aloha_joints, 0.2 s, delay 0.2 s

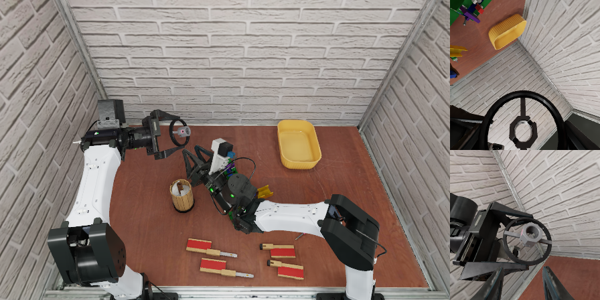R joints 61 112 72 56 21 20, 332 160 330, 76 60 25, 65 -62 -44, 45. L joints 8 88 89 -44 62 -98, 387 205 348, 44 -83 -33, 77 16 62, 80. Camera -131 70 901, 63 0 -77, 0 -100 0
[0.131, 1.542, 1.545, -0.775, 1.083, -1.710, 0.86, 1.068, 1.947, 1.259, 0.978, 0.374, 0.354, 0.48]

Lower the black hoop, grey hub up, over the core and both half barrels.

[0.131, 1.551, 1.548, -0.779, 1.080, -1.705, 0.42, 1.051, 2.022, 1.291, 1.124, 0.421, 0.510, 0.50]
